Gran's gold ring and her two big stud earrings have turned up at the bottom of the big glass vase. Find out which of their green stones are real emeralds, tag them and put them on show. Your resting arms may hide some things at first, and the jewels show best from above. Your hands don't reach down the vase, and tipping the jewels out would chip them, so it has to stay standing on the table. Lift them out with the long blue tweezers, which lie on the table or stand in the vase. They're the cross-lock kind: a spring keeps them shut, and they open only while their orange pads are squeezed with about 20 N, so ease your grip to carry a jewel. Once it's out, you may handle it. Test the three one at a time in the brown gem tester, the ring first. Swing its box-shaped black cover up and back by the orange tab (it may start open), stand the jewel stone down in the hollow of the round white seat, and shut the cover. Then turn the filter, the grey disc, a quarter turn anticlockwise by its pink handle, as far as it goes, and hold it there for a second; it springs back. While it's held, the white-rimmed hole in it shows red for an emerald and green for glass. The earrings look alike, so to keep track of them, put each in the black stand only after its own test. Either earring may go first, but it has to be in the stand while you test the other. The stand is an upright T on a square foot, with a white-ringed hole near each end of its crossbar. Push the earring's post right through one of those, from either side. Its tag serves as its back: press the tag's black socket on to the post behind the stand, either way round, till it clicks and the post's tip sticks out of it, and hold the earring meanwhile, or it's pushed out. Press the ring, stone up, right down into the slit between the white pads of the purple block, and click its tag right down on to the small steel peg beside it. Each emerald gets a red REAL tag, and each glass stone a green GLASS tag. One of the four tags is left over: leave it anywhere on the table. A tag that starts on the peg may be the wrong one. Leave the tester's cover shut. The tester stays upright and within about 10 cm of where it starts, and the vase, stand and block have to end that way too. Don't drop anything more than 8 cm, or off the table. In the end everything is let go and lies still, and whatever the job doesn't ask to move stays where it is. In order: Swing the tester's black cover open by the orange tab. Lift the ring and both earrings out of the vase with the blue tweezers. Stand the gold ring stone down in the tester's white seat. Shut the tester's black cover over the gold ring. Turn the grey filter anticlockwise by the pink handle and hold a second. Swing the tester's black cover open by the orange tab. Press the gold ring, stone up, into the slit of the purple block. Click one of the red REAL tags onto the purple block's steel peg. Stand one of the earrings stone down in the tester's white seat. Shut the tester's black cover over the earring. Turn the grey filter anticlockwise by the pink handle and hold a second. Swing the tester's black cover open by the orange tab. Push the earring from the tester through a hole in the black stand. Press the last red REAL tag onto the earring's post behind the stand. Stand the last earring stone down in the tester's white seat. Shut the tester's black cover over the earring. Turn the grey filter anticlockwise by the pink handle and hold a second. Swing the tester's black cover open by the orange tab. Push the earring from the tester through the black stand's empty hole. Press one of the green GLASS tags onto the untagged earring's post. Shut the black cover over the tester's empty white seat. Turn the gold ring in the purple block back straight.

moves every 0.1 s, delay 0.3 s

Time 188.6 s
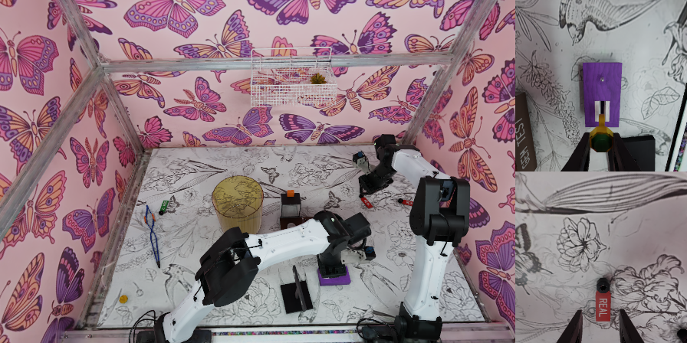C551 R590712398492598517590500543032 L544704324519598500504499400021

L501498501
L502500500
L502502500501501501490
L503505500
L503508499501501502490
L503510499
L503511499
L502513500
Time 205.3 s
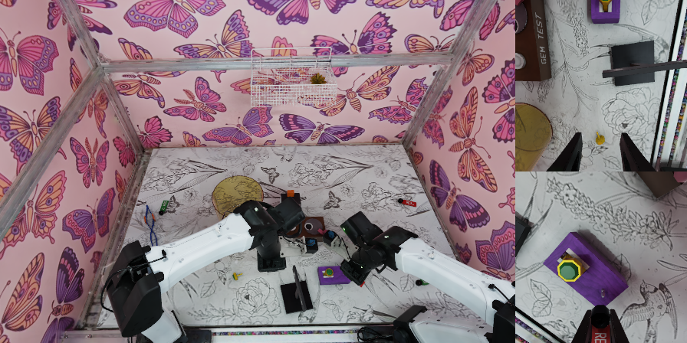C551 R557708324486598512569501573015 L504687323519598505503504400036

R498503506
R498501506
R498501505
R498501504
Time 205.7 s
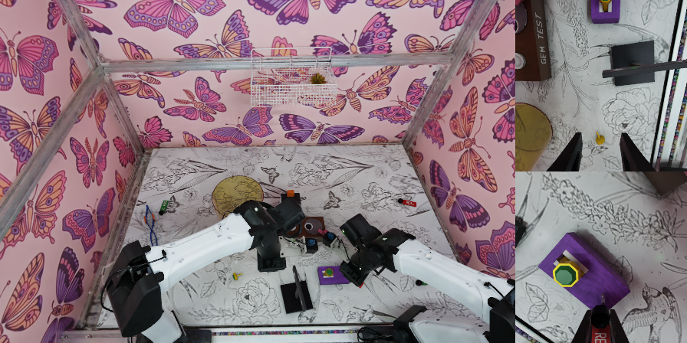C551 R557710324486598512569501573015 L504687323519598505503504400036

R499501504
R499501504
R499501503
R500500502
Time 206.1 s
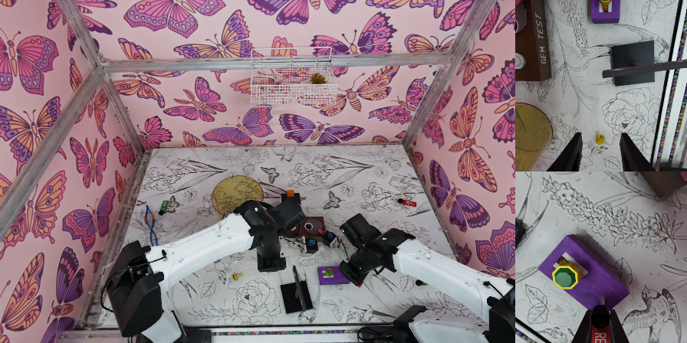C551 R557710324485598513569501573015 L504687323519598505503504400036

hold
hold
hold
hold
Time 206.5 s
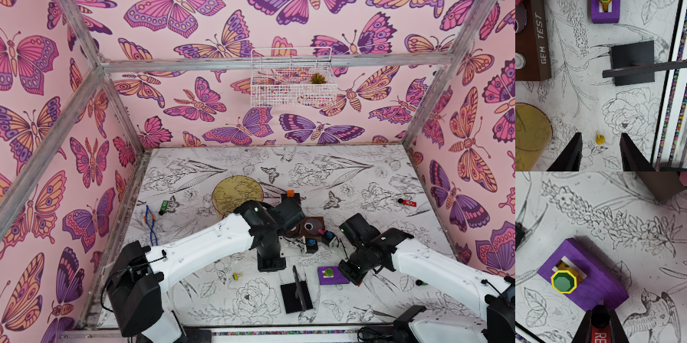C551 R556710325485598513569501573015 L504687323519598505503504400036

hold
R500500500
R500501501
R500502501
R500503501
R500504500
R500505499
R500507499
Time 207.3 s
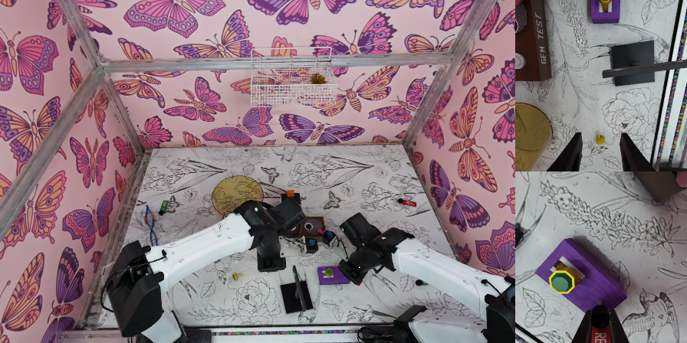C551 R556710326485598514569500573015 L504687323519598505503504400036

R500508499
R500510500
R500510500
R499510501
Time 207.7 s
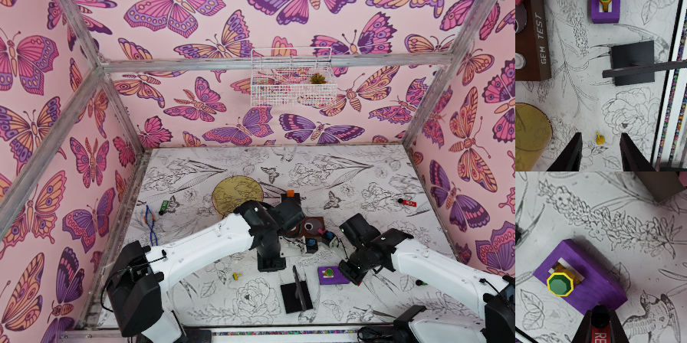C551 R556712325485598514568500573015 L504687323519598505503504400036

R499509501
R499508500
R500506500
R500504500
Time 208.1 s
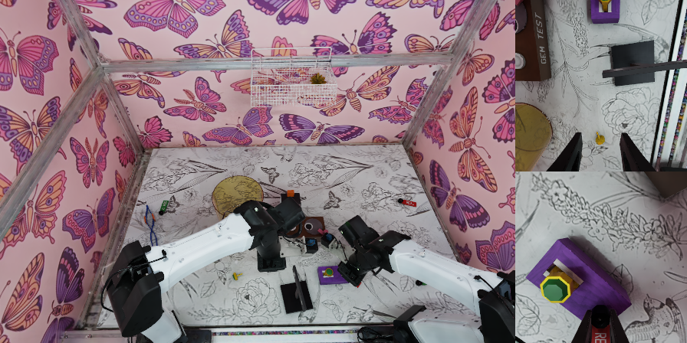C551 R556714325485598513568500573015 L504687323519598505503504400036

R500504500
R500504500
R500504500
R500504500
R500504500
R500504500
R500504500
R500504500
R500504500
R500504500
R500504500
R500502500500500500516
R500500500500500500516
R500495500500500500511
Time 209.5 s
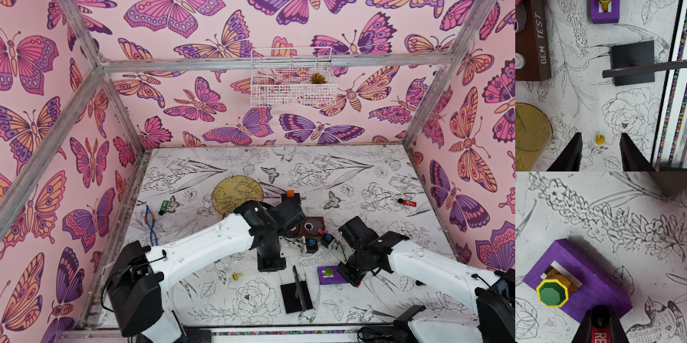C551 R556715325485598513568500573015 L504687323519598505503504400036

R500491501
R500478501
R500465501
R500459501
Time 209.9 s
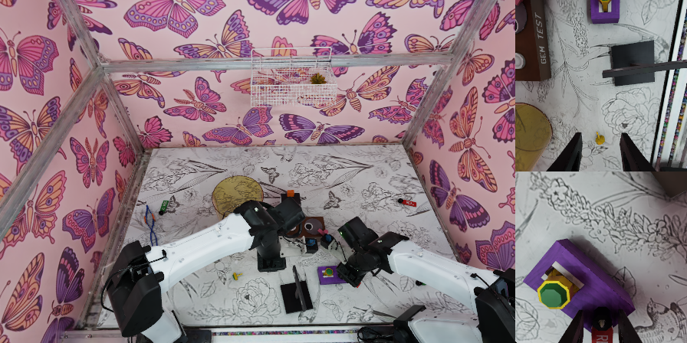C551 R556715325484598513568501573030 L504687323519598505503504400036

R501461499
R504476494
R504487493497500498500
R504492494497500498500
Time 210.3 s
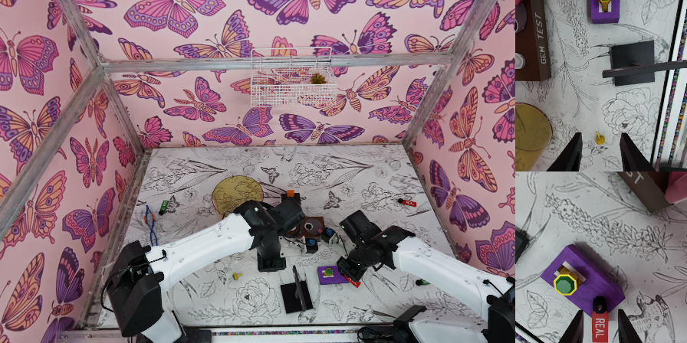C551 R555707327483597516568500573030 L504687323519598505503504400036

R502492497
R501491499
R500491500
R500493500
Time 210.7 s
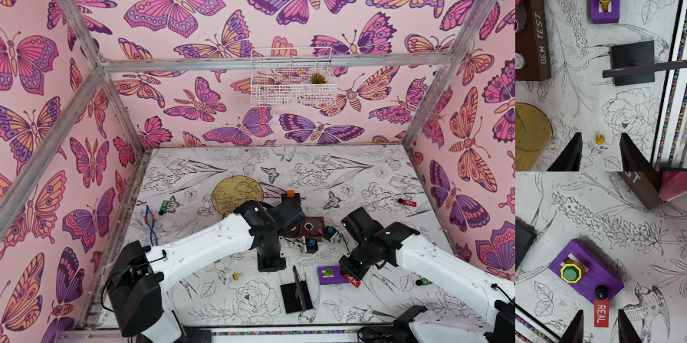C551 R556705326485598513568501573030 L504687323519598505503504400036

R500496499
R500498499
hold
hold
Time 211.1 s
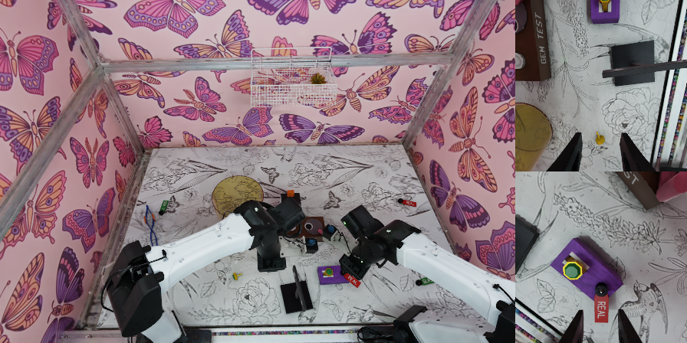C551 R556703326485598513568501573030 L504687323519598505503504400036

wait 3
L499500500500499502500
L498500500499499503500
L492500501498496507500
L487498502498494509500
L479495505498491513500
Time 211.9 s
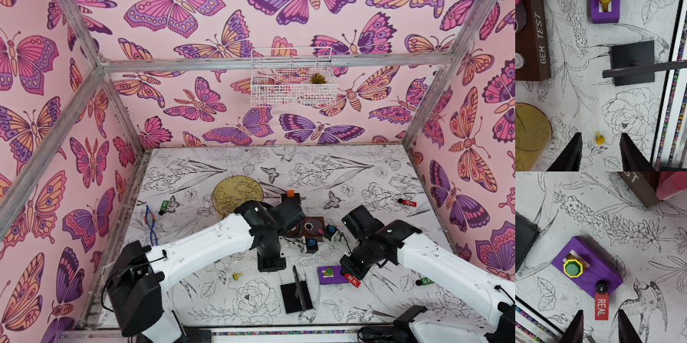C551 R556703325485598513568501573030 L504687323518598504504504400036

L471494506497489516500
L464498506496488519500
L459502504495487521500
L459513503495488521500
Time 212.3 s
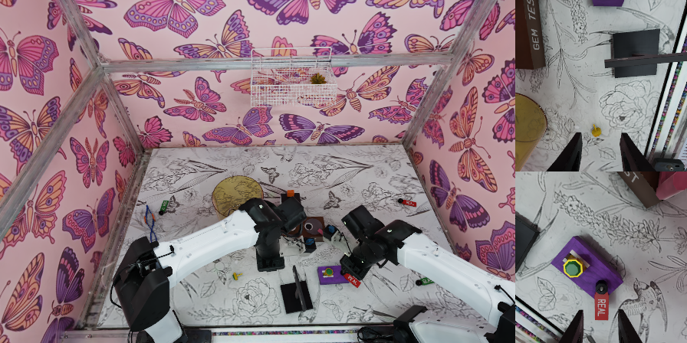C551 R556703325485598513568501573030 L500688324507600501511501401036

L460521503495488521500
L466529502496490518500
L470533500496491516500
L477531500497493513500
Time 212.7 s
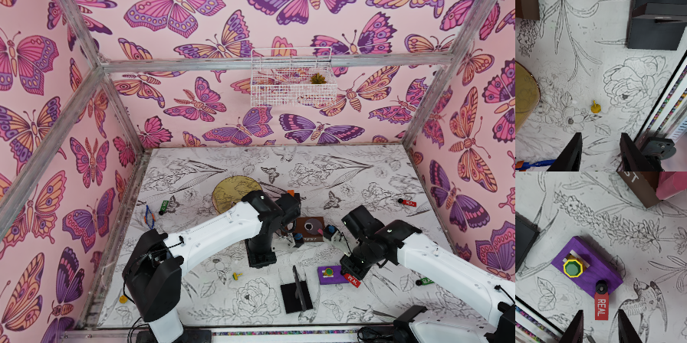C551 R556703325485598513568501573030 L490692326489599496524498403036

L486520502500496509500
L490516503501497507500
L491514503501497506500
L490514502500497506500
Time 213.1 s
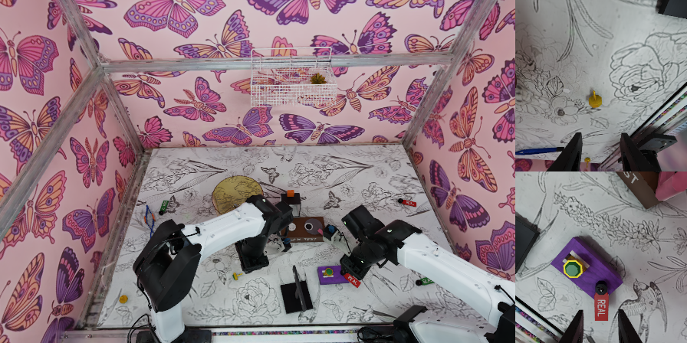C551 R556703326485598513568501573030 L482702325477597488532496405036

L490514501499498505500
L491511501500498505500
L493508501500499504500
L493507501500499504500
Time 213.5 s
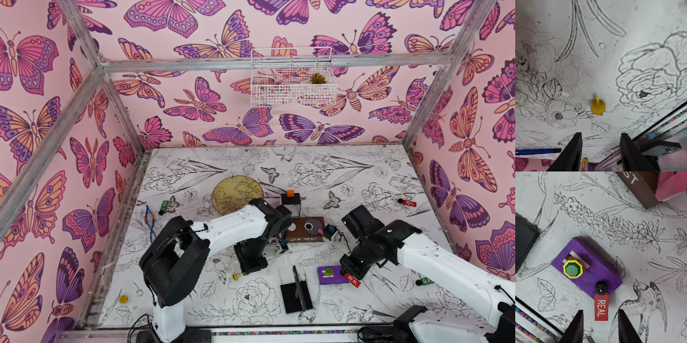C551 R556703326485598513568501573030 L481707326473595487535498406036

L492507500500499505500
L491508500499499505500
L492506499499499505500
L493503499499500504500
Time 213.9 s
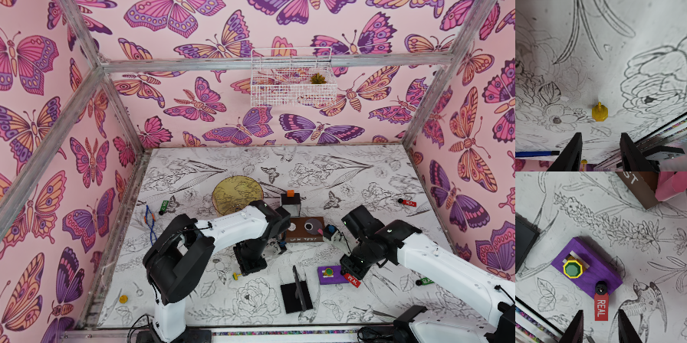C551 R556703326485598513568501573030 L480710326472595487537498407036

L494501499500500503500
L494500499500500503500
L494499499500500503500
L494499499500501503500
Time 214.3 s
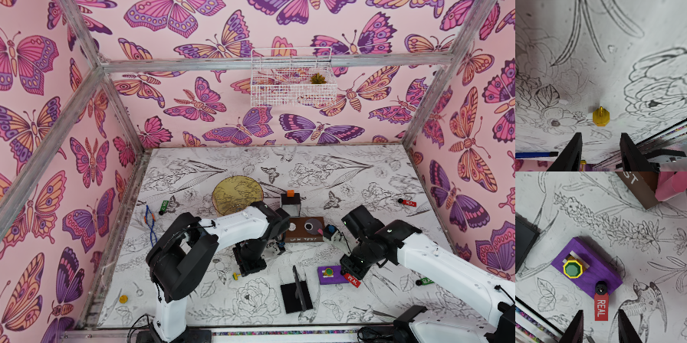C551 R556703326485598513568501573030 L479712326470594486538498407036

L494499498499501503500
L495499498
L496499498
L497499498
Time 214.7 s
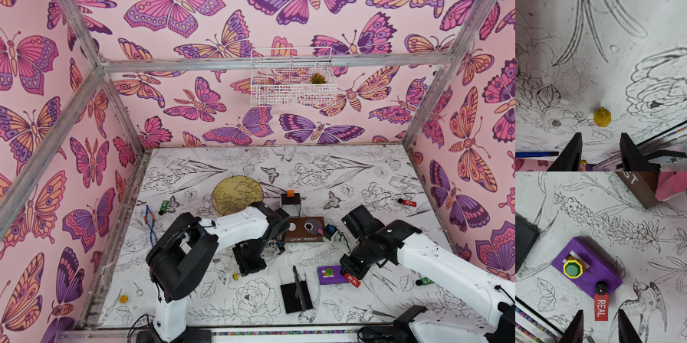C551 R556703326485598513568501573030 L479712326470594487538499407036

L498499498
hold
hold
hold
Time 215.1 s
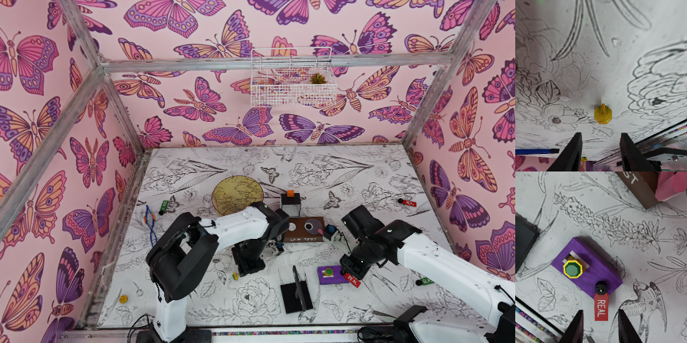C551 R556703326485598513568501573030 L478712326468594486537499407036

hold
L499504500
L498508499
L496514498
L496518499
L498518500
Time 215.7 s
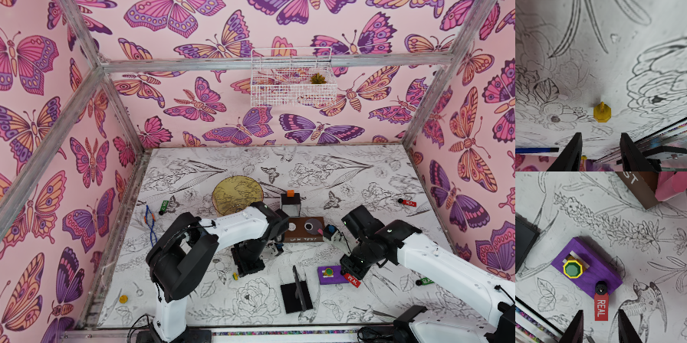C551 R556703326485598513568501573030 L477712325467593485537499407036

L501513503503500498500
L503511504503500497500
L503510505503500497500
L501511504502500498500
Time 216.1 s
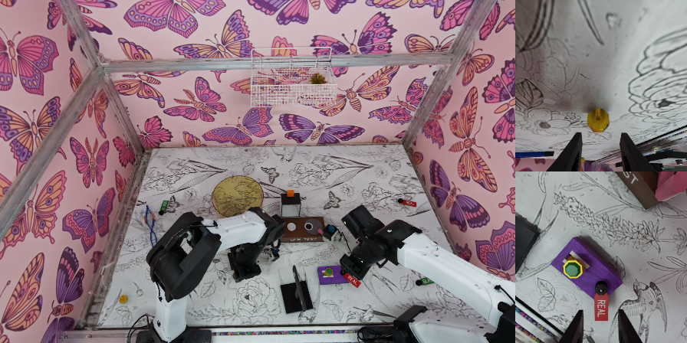C551 R556703326485598513568501573030 L474717323465592484538498407036

L501511503
L502508503
L502507503502501498500
L502507504502501498500
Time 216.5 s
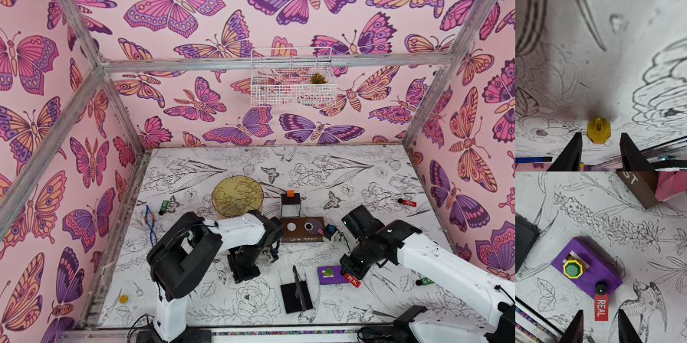C551 R556703326485598513568501573030 L474719323466593484538498408036

L502506503502501498500
L502505503
L503503503
L503502504
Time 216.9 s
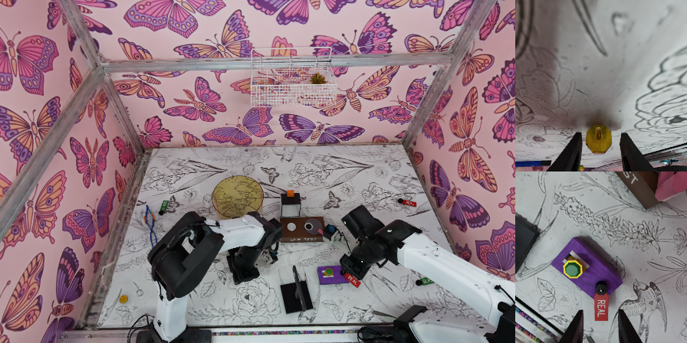C551 R556703326485598513568501573030 L473721323466593484538498407036

L503502504
L503502503
L502502503
L501501502
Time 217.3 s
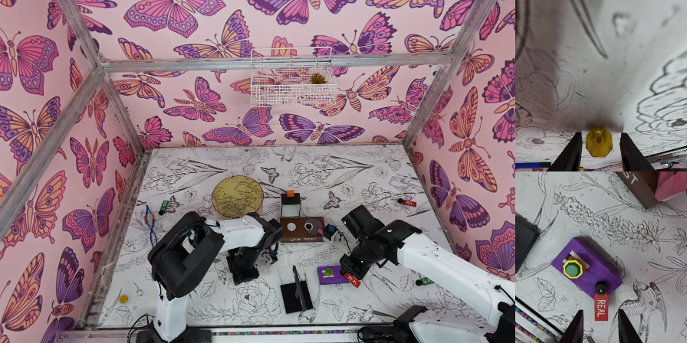C551 R556703326485598513568501573030 L473721323466593485537498407036

hold
hold
hold
hold
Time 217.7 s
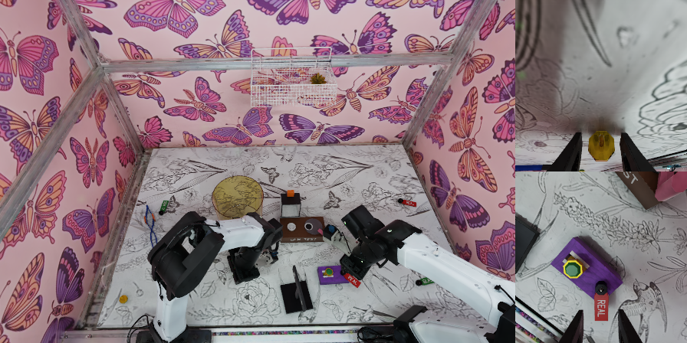C551 R556703326485598513568501573030 L474722324468594486537499407036

L500500499500499500495
L500500499500499500495
L500500500500499500491
L500499500500500500491
L501499500500500500491
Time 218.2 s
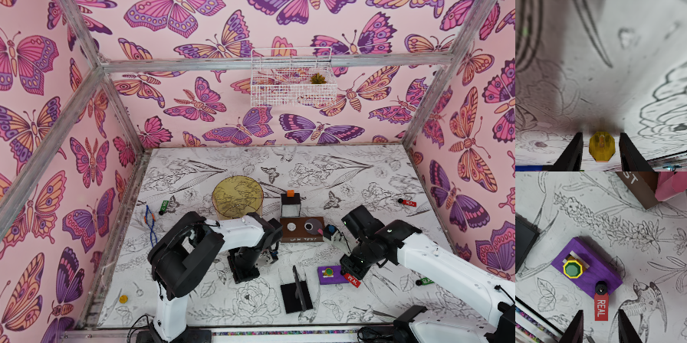C551 R556703326485598513568501573030 L474722324468594486537499407033

L501499500500500500491
L501499500500500500491
L501499500500500500495
L501499500500500500495
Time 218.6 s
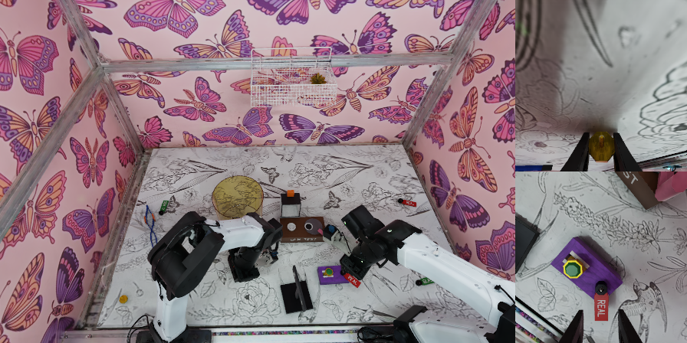C551 R556703326485598513568501573030 L474722324467594486537499407022

L500499500500500500495
L500499500500500500506
L501499500
hold
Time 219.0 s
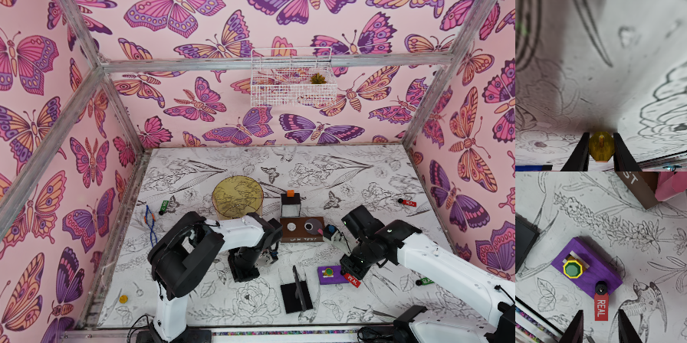C551 R556703326485598513568501573030 L474722324467594486537499407022

L500496500
L500493500
L503485500501499498500
L507477502503499496500
L515466504506498492500
L521457505509497488500
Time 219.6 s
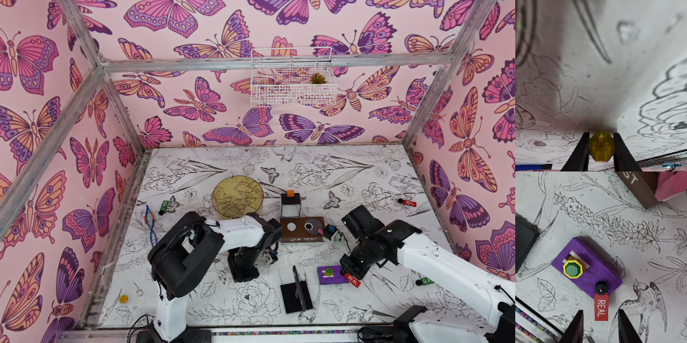C551 R556703326485598513568501573030 L473721324467593485537498407022

L529453505511495484500
L535453503512495481500
L539454503513494479500
L542455504514493478500
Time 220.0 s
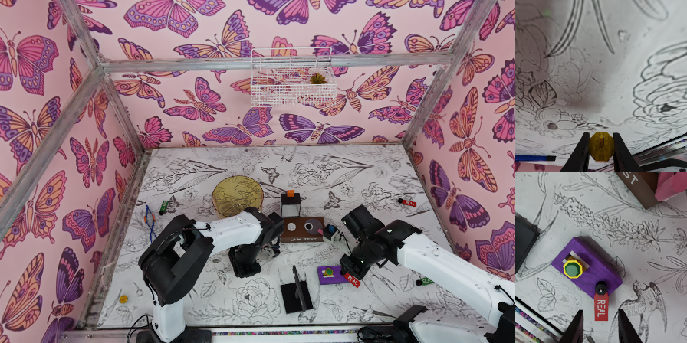C551 R556703326485598513568501573030 L477713326473596491539502408022

L544454505515492476500
L546453508516492475500
L547452510516492473500
L549451512517492473500
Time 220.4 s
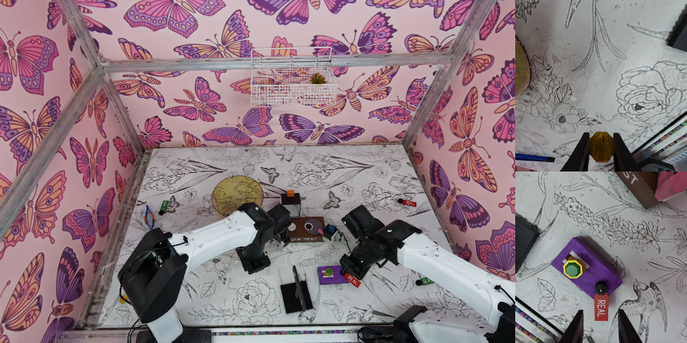C551 R556703326485598513568501573030 L487700327490599503544507410022

L548456515518492472500
L547460518518492471500
L542472525519492471500
L537482531520492471500
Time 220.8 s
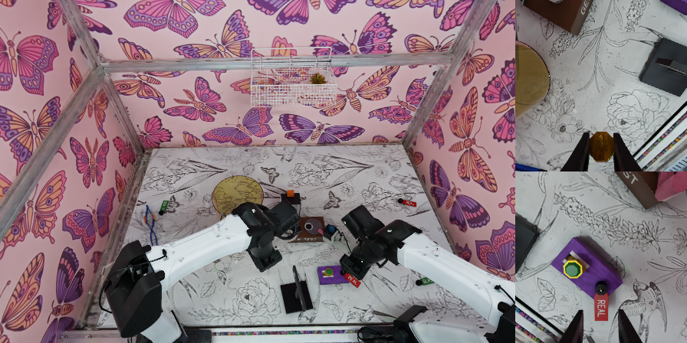C551 R556703326485598513568501573030 L499688328511598518551510415022

L532497537520492472500
L532502543521492470500
L532502549523493468500
L533498553525492466500
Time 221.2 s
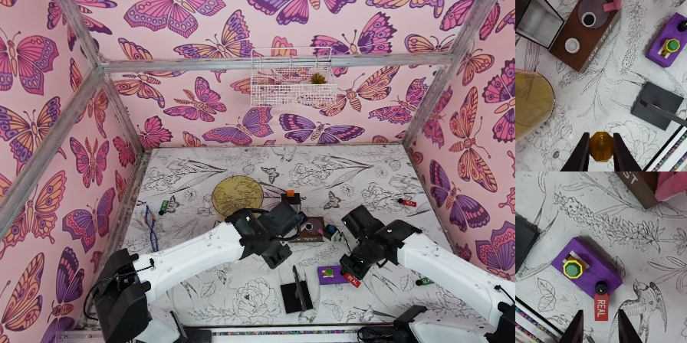C551 R556703326485598513568501573030 L506686332527592530558510419022

L535493554526493465500
L537492554526494465500
L531485543522495472500
L529481539521496473500
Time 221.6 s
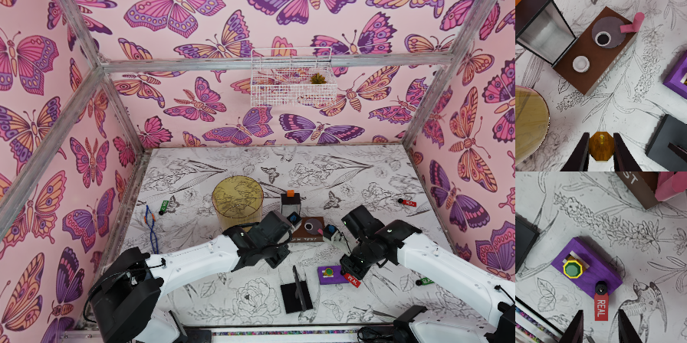C551 R556703326485598513568501573030 L510698342542579546566508425022

L527475535520496473500
L523480534519496475500
L516483527515497480500
L515479523515498481500
